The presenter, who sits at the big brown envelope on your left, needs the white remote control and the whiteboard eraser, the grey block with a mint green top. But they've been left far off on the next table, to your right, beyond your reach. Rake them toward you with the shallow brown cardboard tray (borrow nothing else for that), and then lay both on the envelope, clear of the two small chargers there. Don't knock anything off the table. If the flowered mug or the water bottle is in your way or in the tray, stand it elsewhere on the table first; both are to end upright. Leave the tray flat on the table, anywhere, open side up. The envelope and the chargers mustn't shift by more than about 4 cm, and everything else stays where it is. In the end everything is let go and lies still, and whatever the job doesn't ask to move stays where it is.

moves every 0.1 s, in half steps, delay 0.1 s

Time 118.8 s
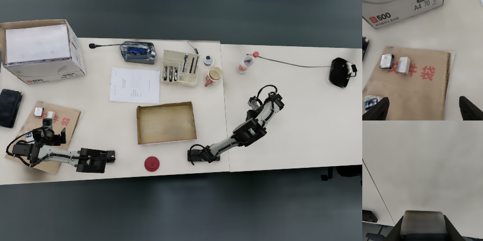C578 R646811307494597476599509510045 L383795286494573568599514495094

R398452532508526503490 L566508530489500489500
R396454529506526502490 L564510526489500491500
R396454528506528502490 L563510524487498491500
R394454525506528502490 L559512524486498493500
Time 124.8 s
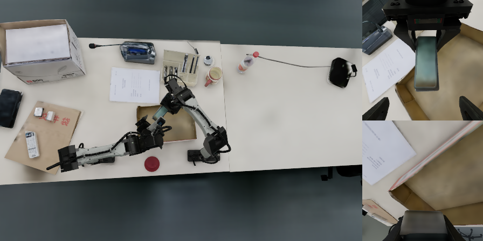C578 R518796315465593492578524443045 L506783296528564571578528444094

L498504498
L498504498
L498504498
L498504498
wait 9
L502508504
L505514510
L518532531
L529548548
L536558564
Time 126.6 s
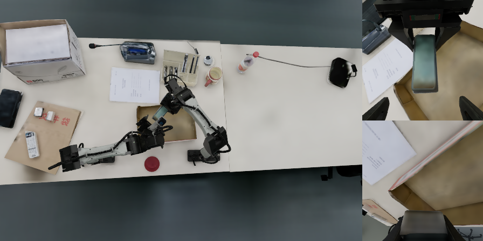C578 R518796315465593492579525443045 L508786298527566571577529444094

L531550552
L526536536502506496500
L520522525502506494500
L513512519502504496460
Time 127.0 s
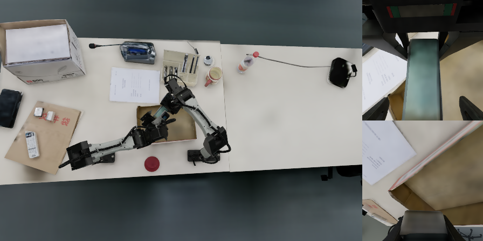C578 R518796315465593492579525443045 L512792304527566570577529444094

L505514514502504498460
L501512510502504500460
L499510508502502500460
L500512506500502500460
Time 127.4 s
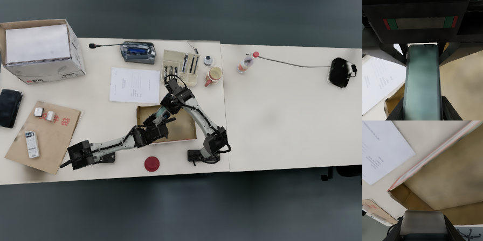C578 R519796315466594492579524443045 L512793305528565571578528444043

L500512506500502500460
L500510506500502500460
L500510504500502500460
R496498500498502502540 L498508502
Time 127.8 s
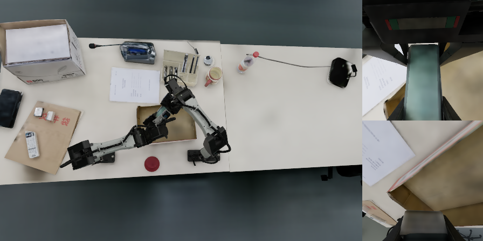C578 R519797316467594493579524443045 L513793306528564571577528444043

R496498498498500502540 L498508500
R496498498498500502540 L498506500
R500500500500500500512 L502496500
R500500502500502498507 L502490500
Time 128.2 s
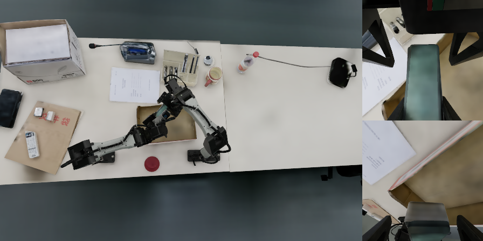C578 R518796315465593492579525443092 L512795306528566570576528442043

L500490500
L500490500
L500490500
L500492500
R509494513 L493488492
R519488521 L483486481
R534478538 L458480469
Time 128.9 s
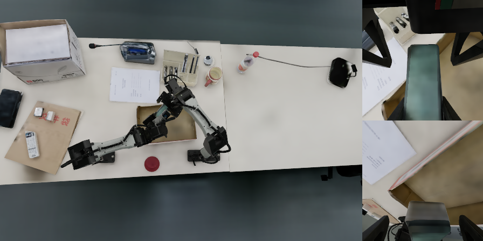C578 R518795316464593493578526443094 L512795306528566570576529442043

R549474549 L435476458500496498490
R553482545 L410476468498492498490
R546496529492496496500 L401478484496488496490
R537502514490492495500 L394490495494488498490
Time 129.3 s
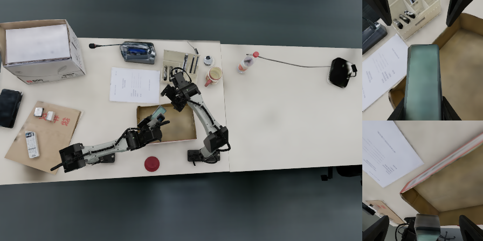C578 R523790325463593498576529442094 L503791300530565570577527442043

R526506504490492495500 L391500505492486499490
R516506501492494497500 L395506509490488499490
R512508495492494497500 L407508506488492499490
R510510497492496497500 L410512502488496499490
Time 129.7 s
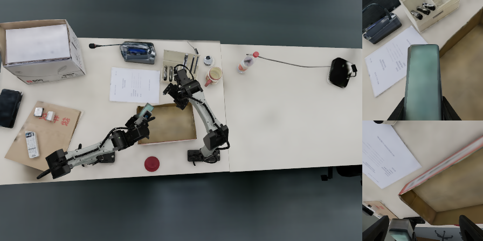C578 R525789325465593496578527443094 L487790304524566571583524450043

R508510499494496498500 L412514498488498499490
R508508499494498500500 L416516497488498501490
R508508501 L416518493488500501490
R506504500 L417522489488500499490
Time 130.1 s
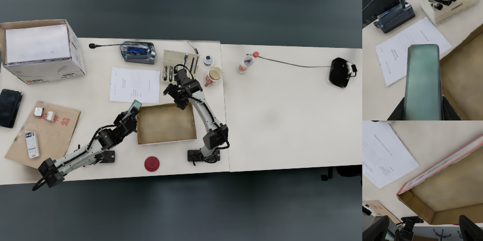C578 R526790325465593494578526443094 L472790306521568571587520455043

L421524487488500499490
L423526483488500499490
L427528481488502499490
L423532479488502499490
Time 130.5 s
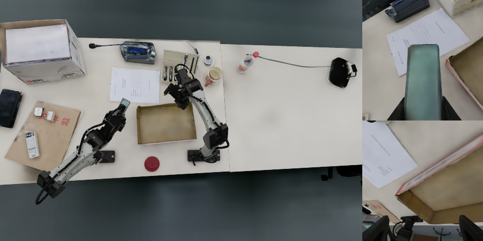C578 R527790325465593493578525443094 L457793307516570570591518461043

L425534475488502497490
L432538474488502497490
L438540472488504497490
L442542472488506495490
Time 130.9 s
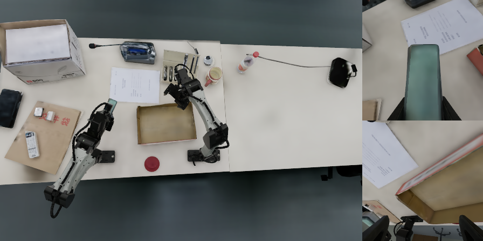C578 R527790325465593493578525443094 L441797306509572568594516470043

L444544472490506495490
L452544473490506493490
L458544471492508494490
L458544471495508492490
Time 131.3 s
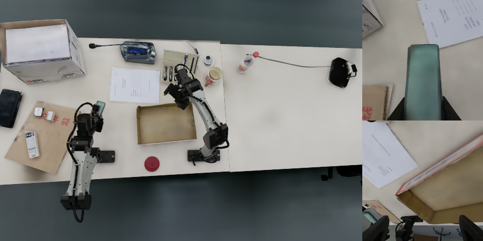C578 R527790325465593493578525443094 L426803303503576565597514479043

L458542471497506492490
L460540469499506492490
L462536470499508490490
L470532472501508490490
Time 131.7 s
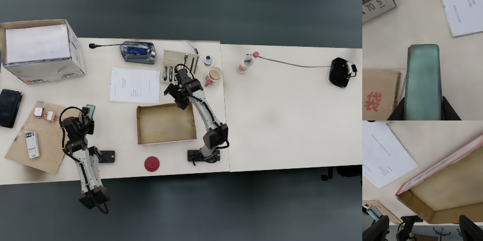C578 R527790325465593493578525443094 L413809298497577563598513489043

L472532468501508488490
L472530466505506486490
L472524466507504486490
L474518464509504489490
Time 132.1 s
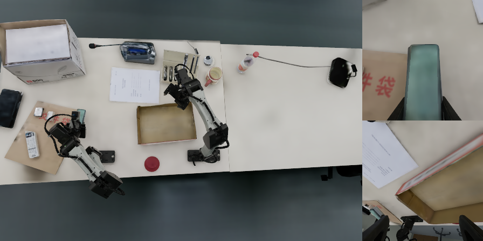C578 R527790325465593493578525443094 L401814292492579560599511498043

L476512464511506489490
L472506464513504489490
L466496464517502491490
L460480467520502495490
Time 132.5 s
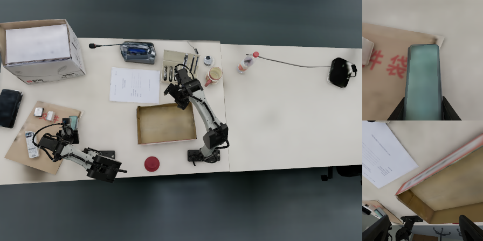C578 R527790325465593493578525443094 L392819282492581558600505506043

L456470471524502500490
L455468475526502500490
L455468475526500498490
L459468479526500498490
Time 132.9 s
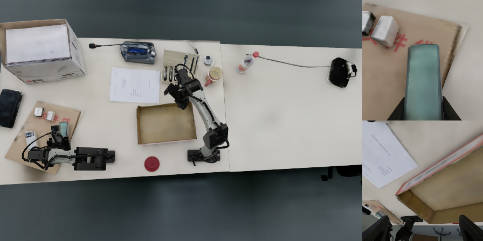C578 R527790325465593493578525443094 L381818274487578561599505514043

L455470479528498498490
L453474481530496496490
L453478483530494494490
L470476496526496496490
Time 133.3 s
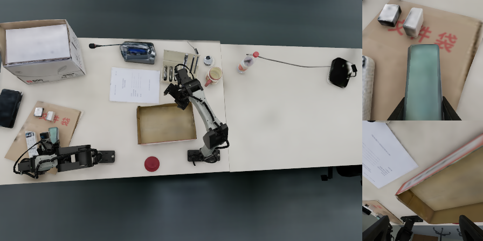C578 R527790325465593493578525443094 L370818266484575564598505519043

L482488507524498498490
L491500513524500498490
L491506513524500496490
L493508514520500499490
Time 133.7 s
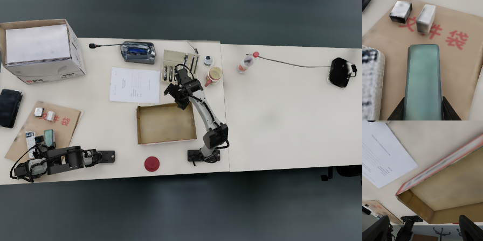C578 R527790325465593493578525443094 L367820264484573567598502521043

L497504516518500501490
L499502518518500501490
L507504518518500497490
L515508521520500495490
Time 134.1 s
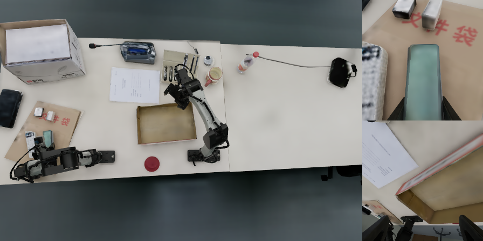C578 R527790325465593493578525443094 L364823264482573566598505521043

L519502521520500495490
L521504523520500493490
L519504521518500493490
L521504521518500493490
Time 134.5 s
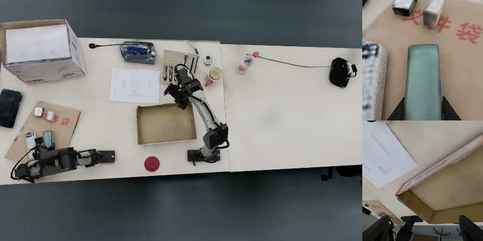C578 R527790325465593493578525443094 L363825264482572566598506521043

L521500521518500493490
L523498521519500491490
L523498519517500491490
L523496519517500491490
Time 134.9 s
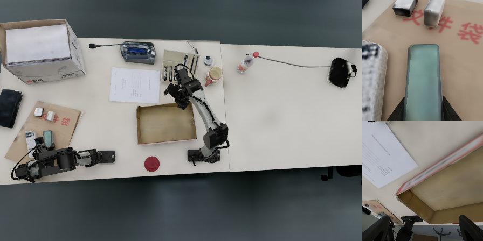C578 R527790325465593493578525443094 L363825264481571567598506521043

L525496520517500491490
L521496517515500491490
L515494513512500493490
L511492509508500495490
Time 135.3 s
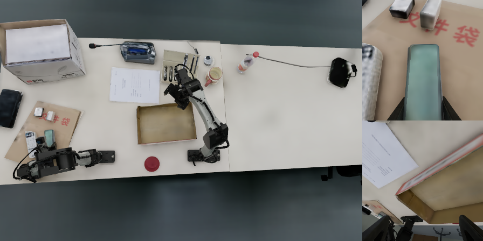C578 R527790325465593493578525443094 L365825266483569570598503521043

L510494507506500496490
L508496504
L504498502
hold
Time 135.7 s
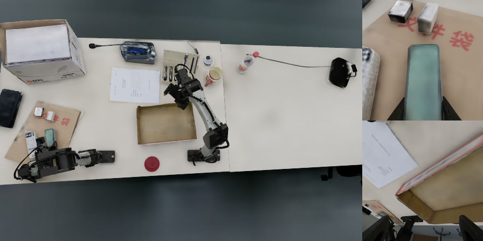C578 R527790325465593493578525443094 L366825266484567573598501521043

hold
hold
hold
L498500498498500500528
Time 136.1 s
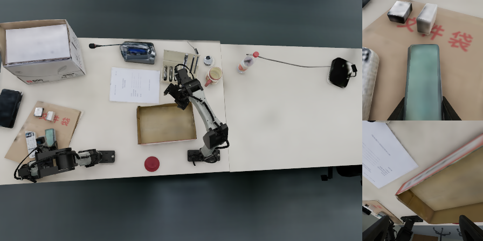C578 R527790325465593493578525443094 L366824267484567573598501521043

L498500498498500500528
L498500498498500500525
hold
hold
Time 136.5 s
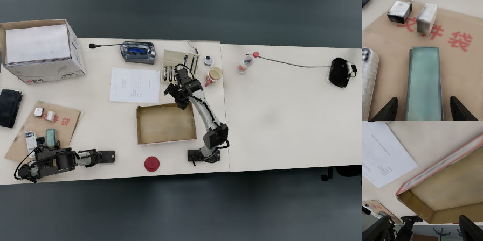C578 R527790325465593493578525443094 L366824267484567573598501521071

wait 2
L498492496
L498484494
L499462488
L495440480
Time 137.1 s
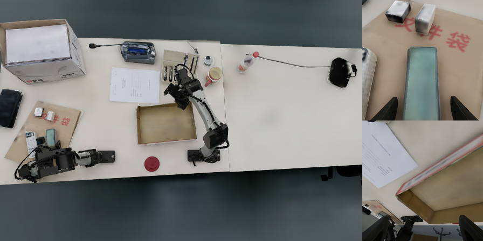C578 R527790325465593493578525443094 L367824266486567573598498521071

L496422476497500508500
L502418476
L509436485
L511452491
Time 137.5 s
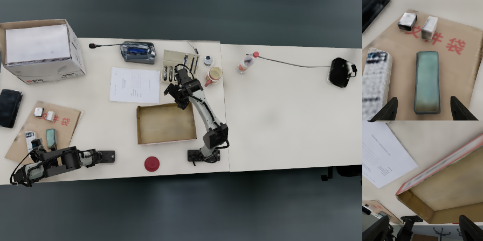C578 R527790325465593493578525443094 L366813262482567572597502523071

L510472497
L506480496
L500484496
L496486496496502504500
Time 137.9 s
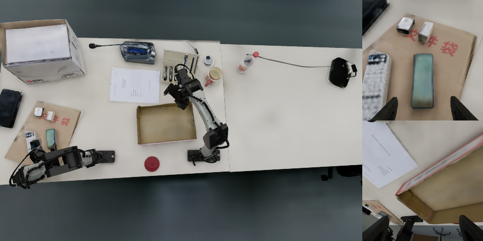C578 R527790325465593493578525443094 L368811263485566574598498522071

L494486496496502506500
L494488496496502506500
L496490496496502506500
L498496496
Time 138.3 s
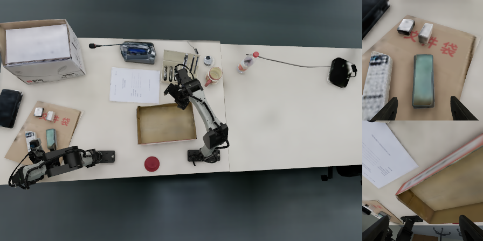C578 R527790325465593493578525443094 L367809262484566573598500521071

hold
hold
hold
hold
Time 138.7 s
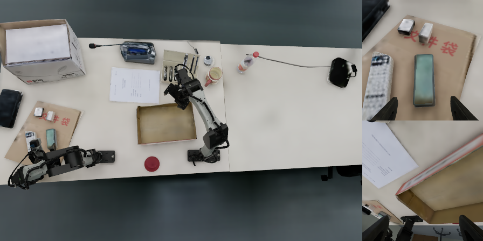C578 R527790325465593493578525443094 L367809262484567573598501520071

hold
hold
hold
hold
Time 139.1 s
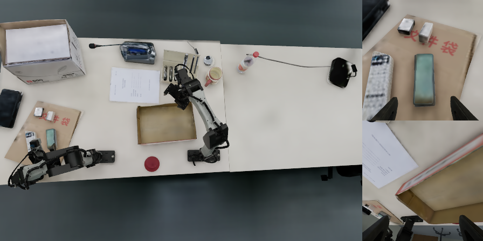C578 R527790325465593493578525443094 L367809262484567572598501521071

hold
hold
hold
hold
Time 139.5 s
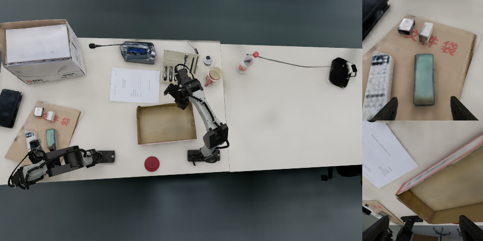C578 R527790325465593493578525443094 L367809262484567572598501521071

hold
hold
hold
hold
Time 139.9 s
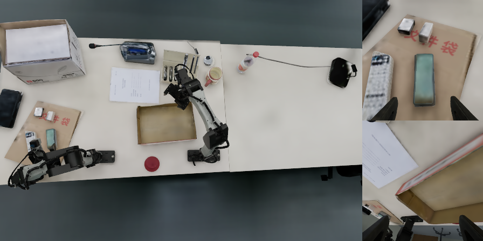C578 R527790325465593493578525443094 L367809262484567572598501521071

done
